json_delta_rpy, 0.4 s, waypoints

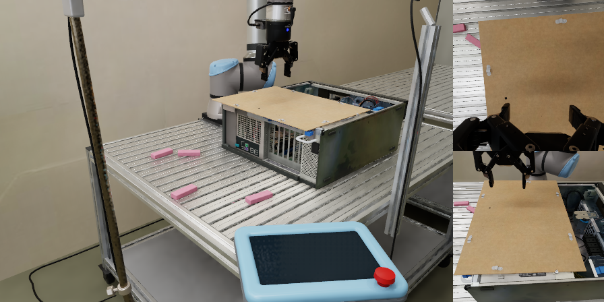R 399 -131 260, -1 1 -100, 11 99 1, 88. Camera 1218 -1045 525, -70 61 -39, 66 75 0

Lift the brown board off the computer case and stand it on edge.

{"arm": {"position": {"x": 6.2, "y": -16.0, "z": -4.6}, "rotation": {"roll": 5.7, "pitch": 4.1, "yaw": 3.3}}}
